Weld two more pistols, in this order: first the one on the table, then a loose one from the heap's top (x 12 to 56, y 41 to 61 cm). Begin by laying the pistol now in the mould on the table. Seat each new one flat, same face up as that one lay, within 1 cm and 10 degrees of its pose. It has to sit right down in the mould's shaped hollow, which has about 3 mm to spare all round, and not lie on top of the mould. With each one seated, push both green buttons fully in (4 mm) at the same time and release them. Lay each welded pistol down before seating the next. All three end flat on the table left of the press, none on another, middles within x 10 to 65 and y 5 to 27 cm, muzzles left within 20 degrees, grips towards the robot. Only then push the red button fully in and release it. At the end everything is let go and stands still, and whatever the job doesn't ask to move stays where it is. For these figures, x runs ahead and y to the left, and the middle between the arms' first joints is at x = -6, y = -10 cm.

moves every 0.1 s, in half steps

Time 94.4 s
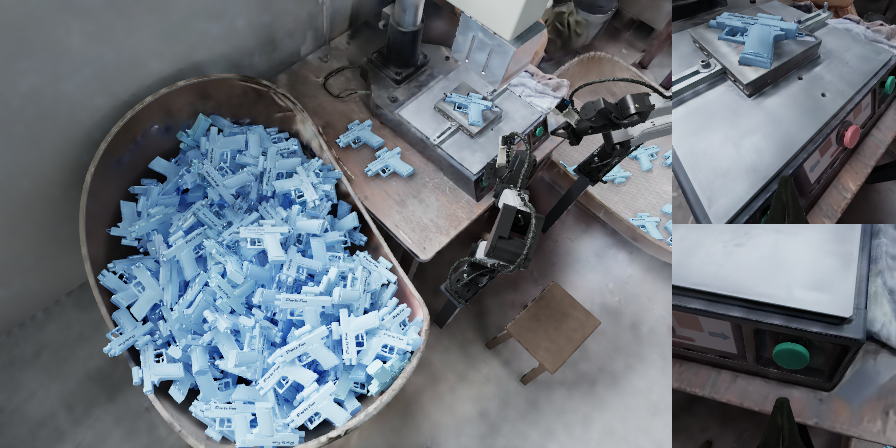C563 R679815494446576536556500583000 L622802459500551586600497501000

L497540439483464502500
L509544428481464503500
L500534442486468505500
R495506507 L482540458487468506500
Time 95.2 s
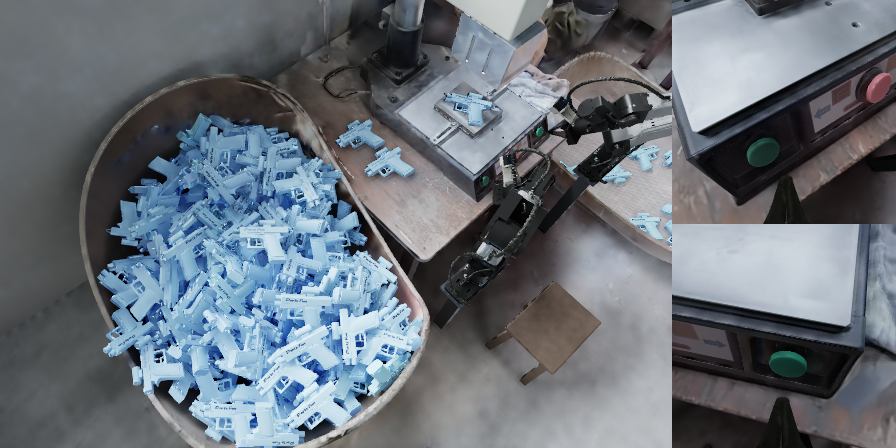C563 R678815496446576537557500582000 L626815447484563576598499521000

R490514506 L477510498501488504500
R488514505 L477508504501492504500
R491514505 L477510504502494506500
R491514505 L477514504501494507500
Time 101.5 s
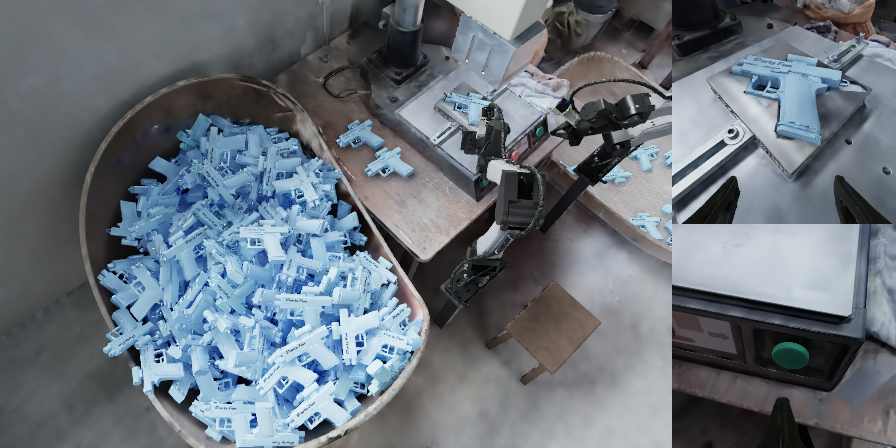C563 R679815494446576537557500582000 L610798485501548588600500498071

L524456570519516497500
L526460563516512497500
L522462565513510497500
L521466551513508497500
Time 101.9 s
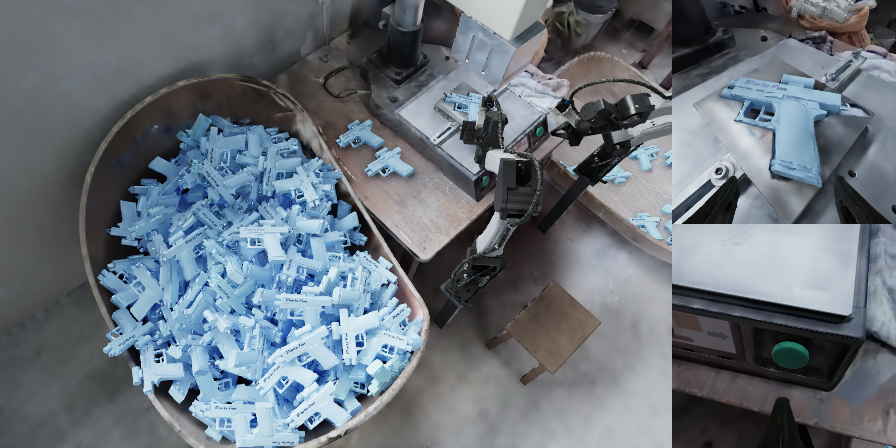C563 R679815494446576537557500582000 L611797493503546589600501496071

L520468541511508498500
L519470537510508496500
L519470540510508496500
L519470537510508496500
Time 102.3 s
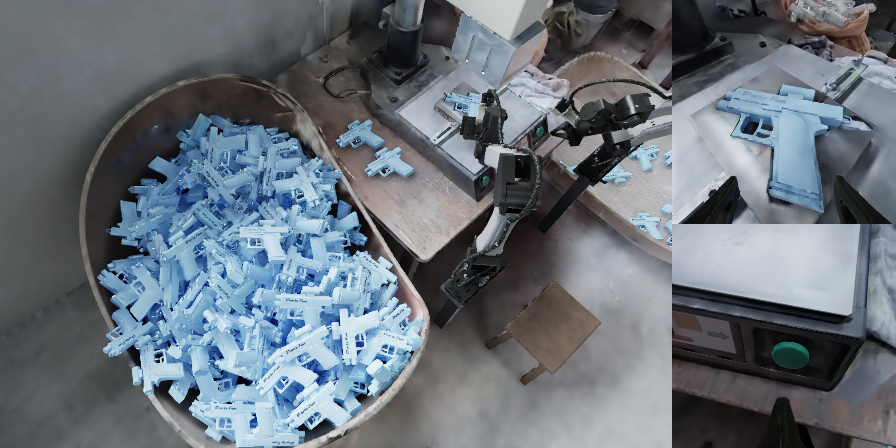C563 R679815494446576537557500582000 L611797497504545589600501495071

L519474534510508496500
L518474532509508498500
L517474535509506498500
L518472532510506496500
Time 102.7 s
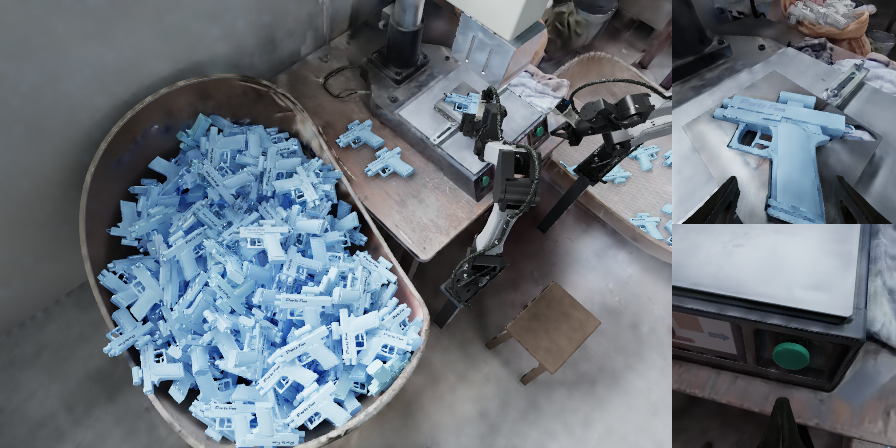C563 R679815494446576537557500582000 L612797501504545589600501495071

L518474524509506498500
L517476517507506496500
L516474515507506496500
L516474515507506496500
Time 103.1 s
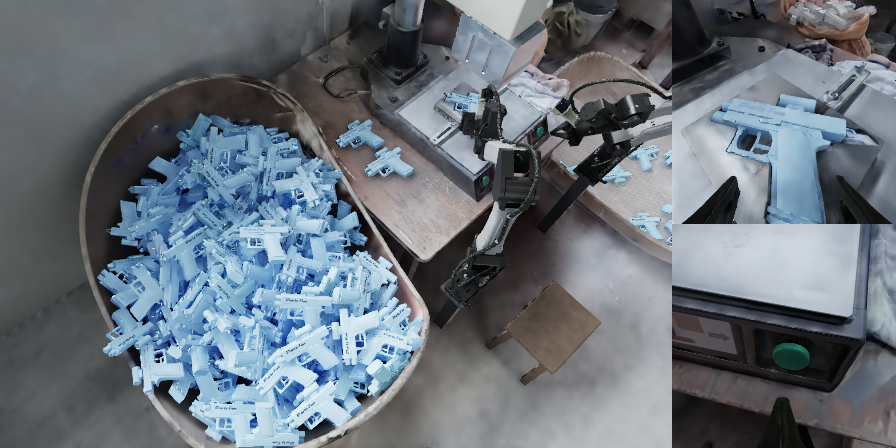C563 R679815494446576537557500582000 L612796501504544590600501495071

L516476515507506496500
L515480511506506498500
L514490507503506497500
L510496502
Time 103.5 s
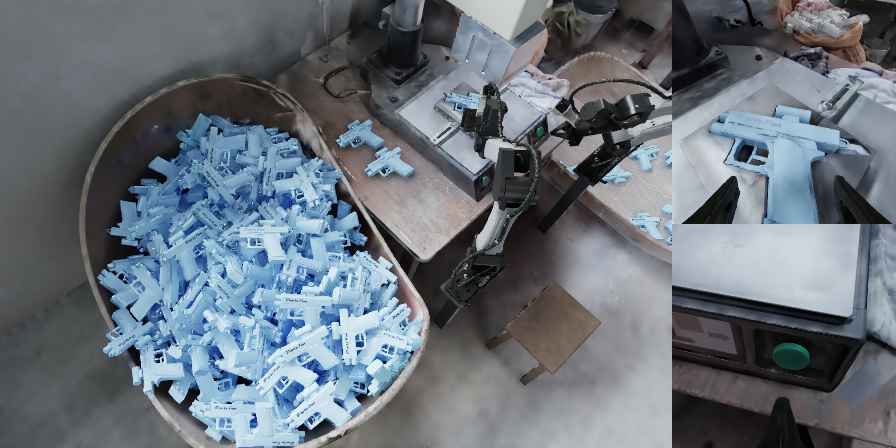C563 R679815494446576537557500582000 L613794503506542590600500493071

L507496502
L504498502
hold
hold
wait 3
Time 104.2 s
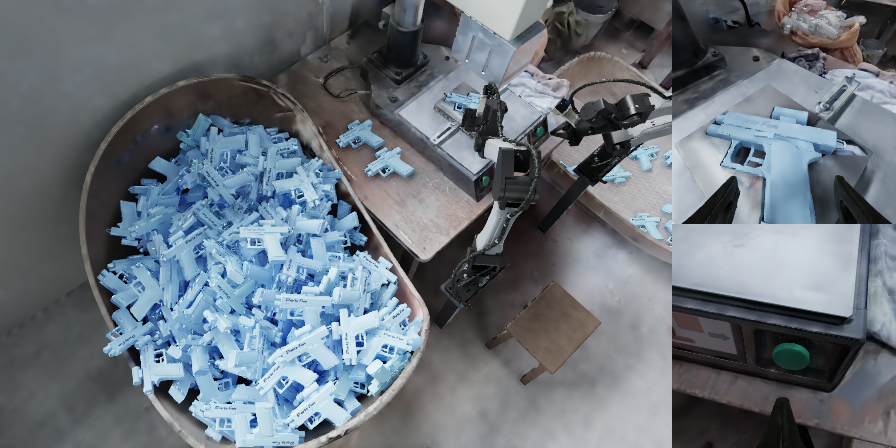C563 R679815494446576537557500582000 L613794503507542590600499492071

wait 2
L499512498498498501491
L502520499496498501491
L500524497496498501494
L499526496493498501500
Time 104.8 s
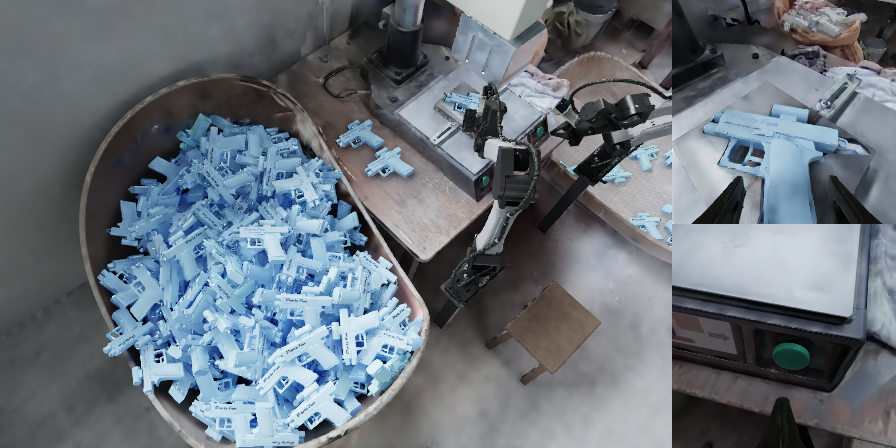C563 R679815494446576537557500582000 L613796503507543590600499492063

L499524496
L500526494493498501500
L499530496493498501500
L499530496493498501500
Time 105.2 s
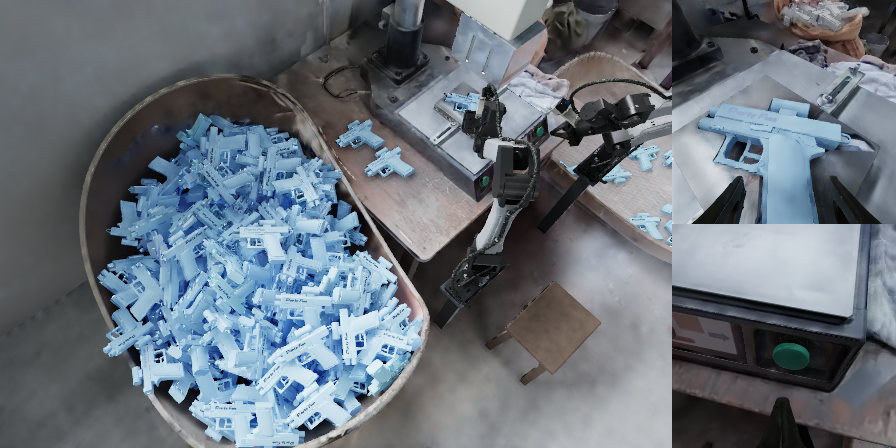C563 R679815494446576537557500582000 L613798504507545589600499492063

L499530496493498501500
L498522494
L498514494
L498508494
